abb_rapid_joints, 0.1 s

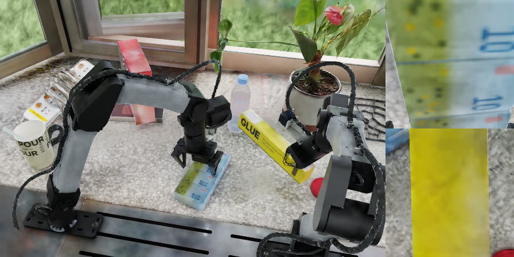R joints -6 63 47 -56 -23 -47, 228 -268 124, 33 36 -87, 71 -70 -2, 34. L joints -54 115 87 -59 7 -39, 207 -18 53, -8 -12 -99, -27 -95 13, 93. Camera -448 -105 833, 72 12 -68, 18 -98 2
T_ROB_R: MoveAbsJ [-6.0,62.7,46.9,-55.9,-23.1,-47.5], vmax, fine, tool0;
T_ROB_R: g_MoveTo 34.2;
T_ROB_L: MoveAbsJ [-54.3,114.7,86.8,-59.1,7.5,-38.8], vmax, fine, tool0;
T_ROB_L: g_MoveTo 93.2;

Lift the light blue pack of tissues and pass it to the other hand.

T_ROB_R: g_MoveTo 21.2;
T_ROB_L: MoveAbsJ [-54.0,112.9,84.4,-55.9,8.9,-37.7], vmax, fine, tool0;
